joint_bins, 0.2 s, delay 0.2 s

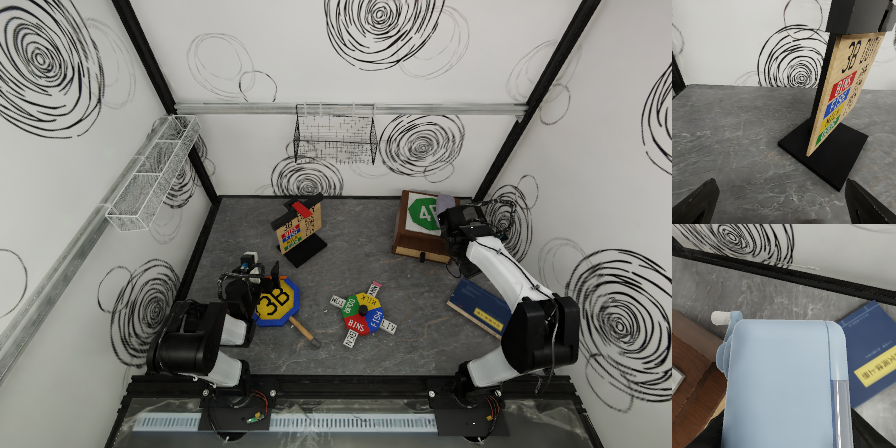R joints 7 88 71 -59 36 75, 327 -361 165, 28 -55 -78, -94 -32 -11, 64. L joints -2 86 7 69 4 -2, 344 282 109, 98 -11 -17, -10 -99 7, 94. Camera -137 52 894, 64 -1 -77, 0 -100 1

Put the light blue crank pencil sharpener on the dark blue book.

120 128 102 135 125 137 161 128 128 128 128 128 128 255
